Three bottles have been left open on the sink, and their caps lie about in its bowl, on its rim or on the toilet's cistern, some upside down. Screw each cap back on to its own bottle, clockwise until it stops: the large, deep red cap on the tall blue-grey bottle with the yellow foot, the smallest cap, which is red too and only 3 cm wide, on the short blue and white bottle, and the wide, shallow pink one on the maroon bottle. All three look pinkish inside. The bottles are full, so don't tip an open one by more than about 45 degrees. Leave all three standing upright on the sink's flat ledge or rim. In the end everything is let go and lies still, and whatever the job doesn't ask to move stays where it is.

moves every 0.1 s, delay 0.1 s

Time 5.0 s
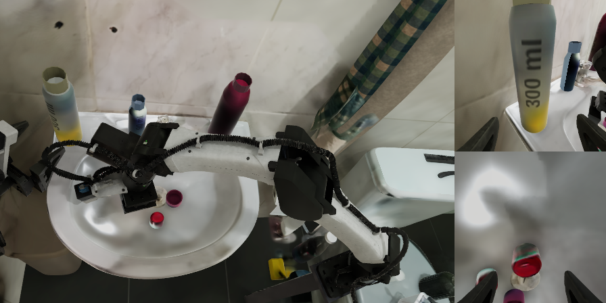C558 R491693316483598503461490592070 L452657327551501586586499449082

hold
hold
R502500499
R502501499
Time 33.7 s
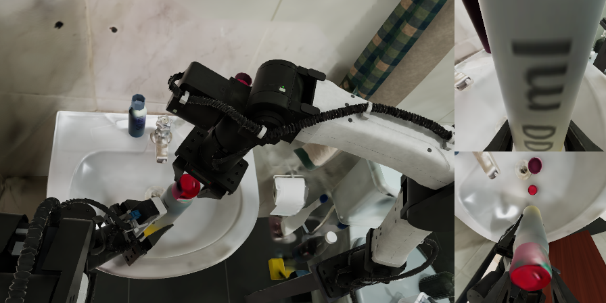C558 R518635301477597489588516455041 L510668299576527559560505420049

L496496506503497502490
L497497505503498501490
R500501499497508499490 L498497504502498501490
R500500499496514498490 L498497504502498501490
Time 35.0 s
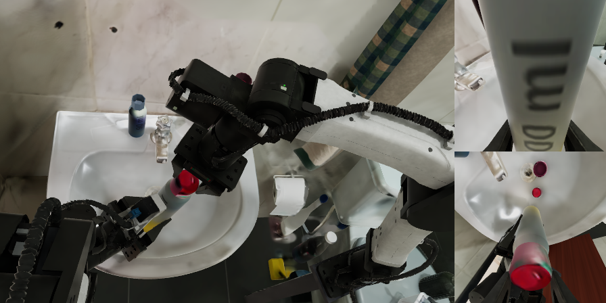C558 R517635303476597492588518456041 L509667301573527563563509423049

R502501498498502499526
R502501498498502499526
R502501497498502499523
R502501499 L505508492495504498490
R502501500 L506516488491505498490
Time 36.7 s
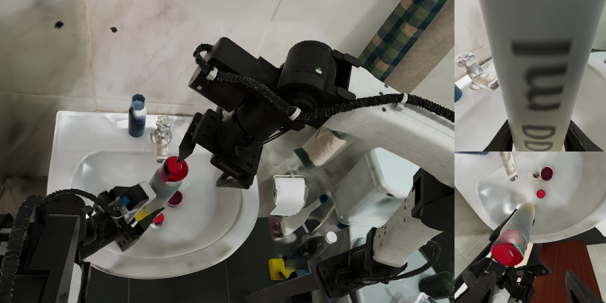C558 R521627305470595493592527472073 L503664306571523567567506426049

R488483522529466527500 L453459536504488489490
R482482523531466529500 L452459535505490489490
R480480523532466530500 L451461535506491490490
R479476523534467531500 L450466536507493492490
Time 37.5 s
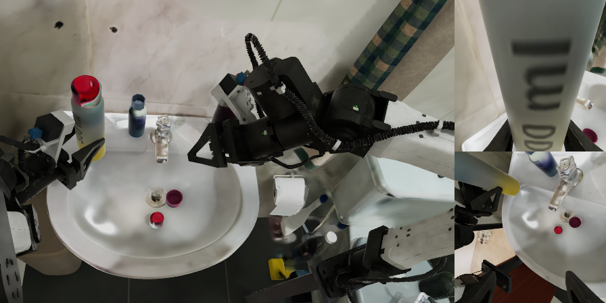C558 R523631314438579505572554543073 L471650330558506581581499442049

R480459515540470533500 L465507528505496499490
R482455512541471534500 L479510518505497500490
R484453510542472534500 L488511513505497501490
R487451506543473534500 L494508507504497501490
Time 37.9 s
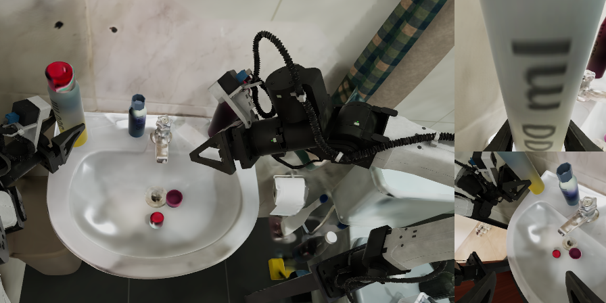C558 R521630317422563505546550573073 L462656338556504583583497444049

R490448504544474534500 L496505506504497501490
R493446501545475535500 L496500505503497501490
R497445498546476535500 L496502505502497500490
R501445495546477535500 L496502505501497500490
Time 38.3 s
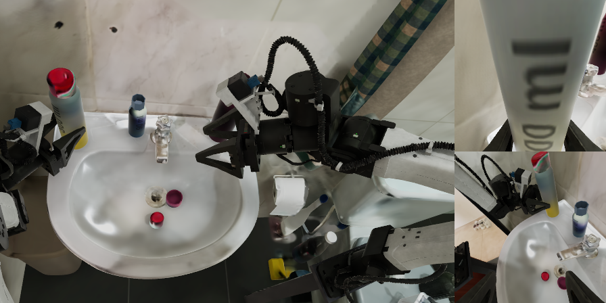C558 R520627318410544502517532593073 L462659338556503583583499444049

R504445491547478534500 L496502505500497500490
R508446488548479534500 L495502505500496499490
R511447485548479534500 L495502505499496499490
R514449482549480534500 L495502505499496499490
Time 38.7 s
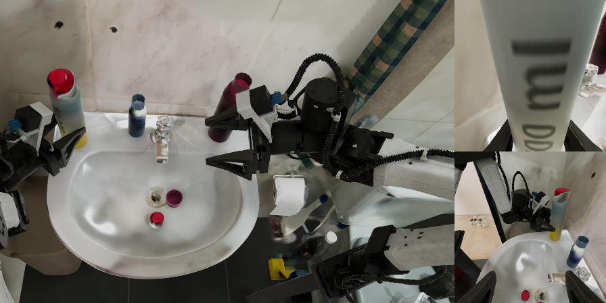C558 R522623316403524494494501600073 L462659338556502583583499444049

R517451480549480534500 L495502505499496499490
R521455476549481533500 L494502505499496499490
R524457474549481533500 L495502504499497499490
R525463473547482531500 L496502503499497500490
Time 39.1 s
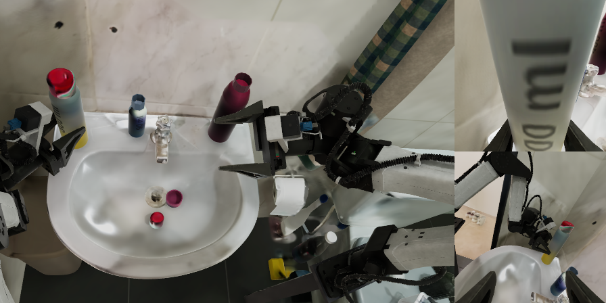C558 R526618312402507481480464591073 L462659338556502583583499444049

R525469473545484529500 L496502502
R523475477539487525500 L497502502
R520481481533490521500 L497502501
R514482487524494517500 L498502501
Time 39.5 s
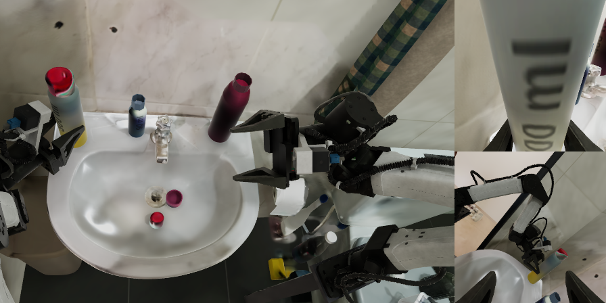C558 R532614306406497467477434571073 L461659339555502583583499445049

R510484491518496513500 L499502500
R507485494513498510500 L500502500
R506487497510500508500 L500502500
R505488498508501508500 L500502499
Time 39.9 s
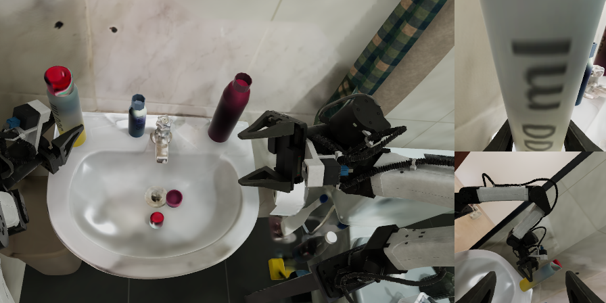C558 R534613304408494461478425562073 L461659339554502584584499446049

R505488499508501507500 L501502499
R505489499507501506500 L501502499
R503491499505501505500 L501502499
R502495499503500503500 L501502499
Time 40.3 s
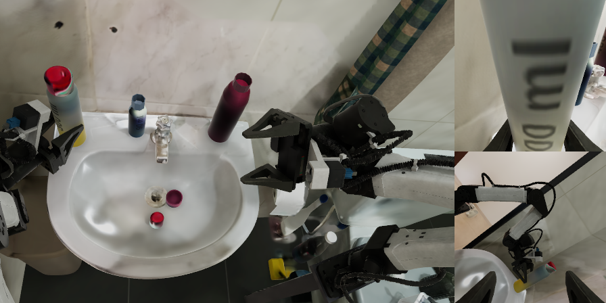C558 R535611304408492461482420558073 L461659339554502584584499446049

L501502499
L501502499
R499502500 L501502499
R499502500 L501502499
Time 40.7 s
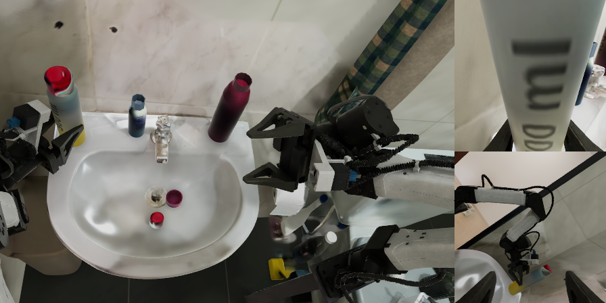C558 R535610303409491461484419556073 L461659339554502584584499446049

R499502501
R499502501
R499502500
R499502500
R499502501
R499502501
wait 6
L501501499500500499533
L500501499500500499533
L501501499500500499528
L501497500
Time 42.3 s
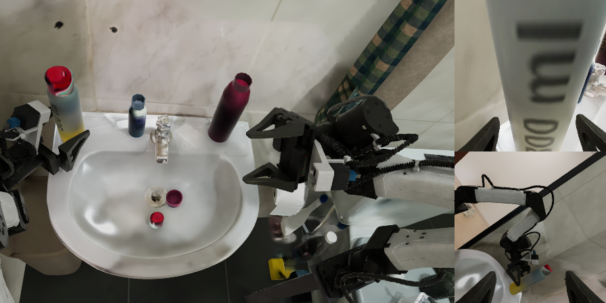C558 R535610303409491461484419556073 L460660339554504584584497446080

L501497500
L501496500
L501492495503502501500
L502488490504503501500
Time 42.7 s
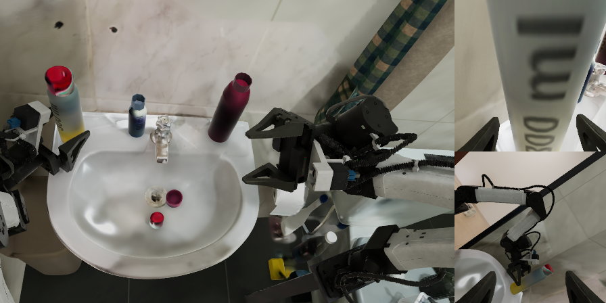C558 R535610304408491461483419556073 L461661339554504584584497447081

L498488483503503501500
L494485479503504501500
L484482472502501500500
L479477467501498500500
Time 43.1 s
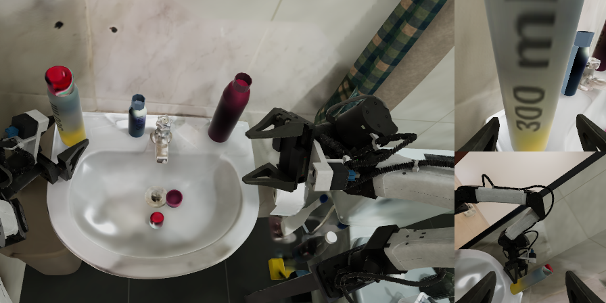C558 R535610304408491461483419556073 L460663335553506585585493448081

L496475463498497501487
L515477461494498501487
L541488460488500502493
L556500462484500503500
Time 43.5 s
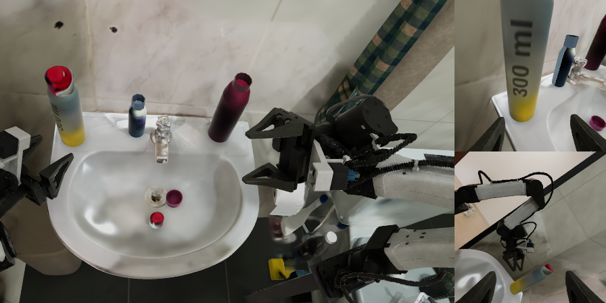C558 R535610304408491461483419556073 L459659322548510587588488453069

L567516466479503506500
L567528469476504509500
L563533479476505513500
L560536486476506516500
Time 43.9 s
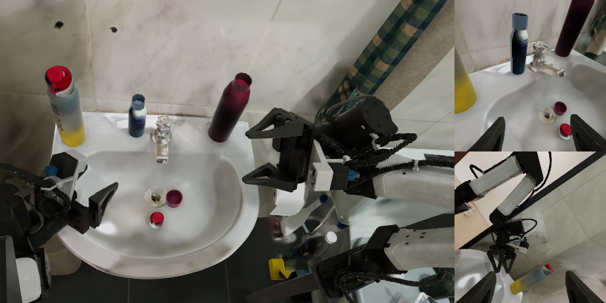C558 R535610304408491461483419556073 L482661311553528580585483450069

L556547489472508521500
L552555490469508525500
L543554502472506528500
L537558507472504531500
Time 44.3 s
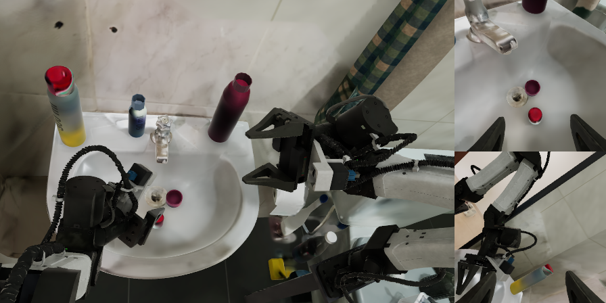C558 R535610304408491461483419556073 L505675307555558560580484442069

L523556515476501529500
L514548522482499525500
L503534521489496517500
L498522517493496511500
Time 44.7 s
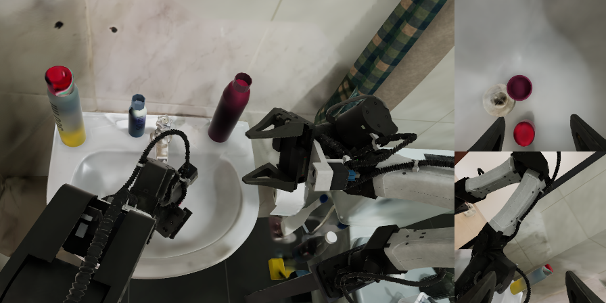C558 R535610304408491461483419556073 L517693312539582541580492440069

L497509510496497506500
L500500508498499503500
L502496505
L503496504
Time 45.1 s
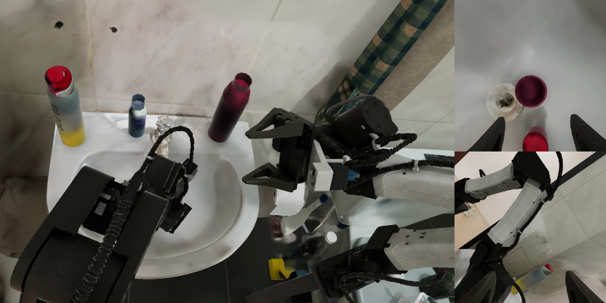C558 R535610304408491461483419556073 L515698315531587538582496443069

L504495504
L504495505
L504495504
L502497502
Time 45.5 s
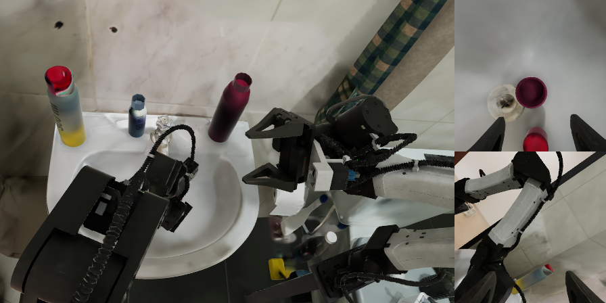C558 R535610304408491461483419556073 L516697315531587538582496443069

hold
hold
L501498501
L501498502
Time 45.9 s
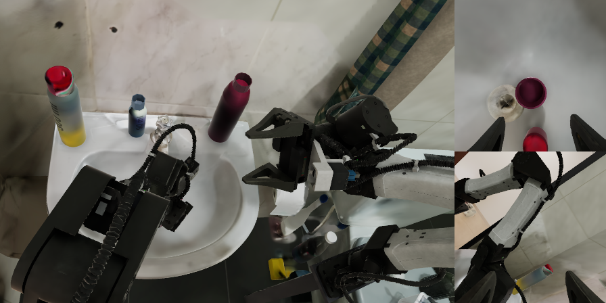C558 R535610304408491461483419556073 L516697315531587537582496443069

L501498502
L501498501
hold
L503500507503499499500
L505500513505499499500
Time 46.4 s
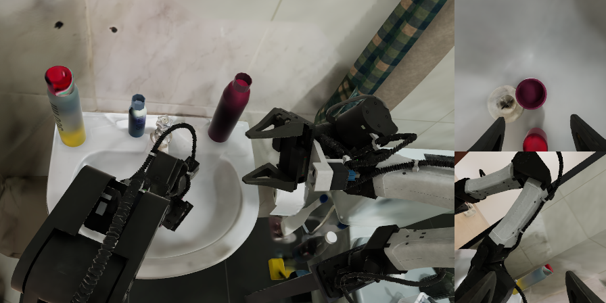C558 R535610304408491461483419556073 L516697316531587538582495443069

L506507517505500498500
L507514520505500499500
L506521515502500499500
L505523511
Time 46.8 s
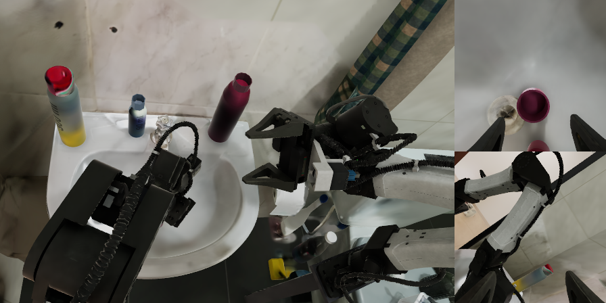C558 R535610304408491461483419556073 L518699319532586539582496443069

L504518507500500500500
L503514505
L503507504
L502504504
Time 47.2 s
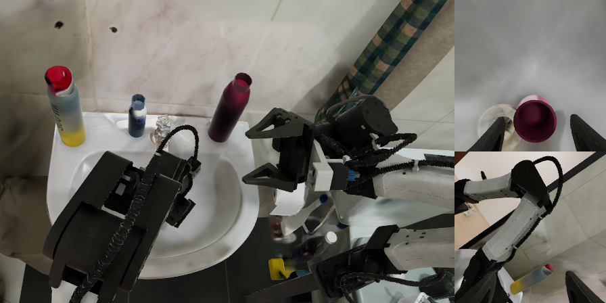C558 R535610304408491461483419556073 L519705320531587537582495443069

L501503504
L501503504
L501503504
L500503504
L500502503
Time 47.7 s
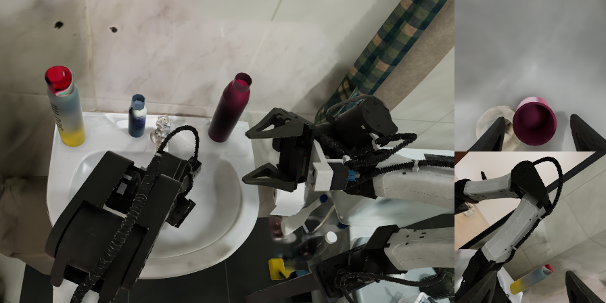C558 R535610304408491461483419556073 L519705320531587538582495443069

L500501502
hold
hold
hold
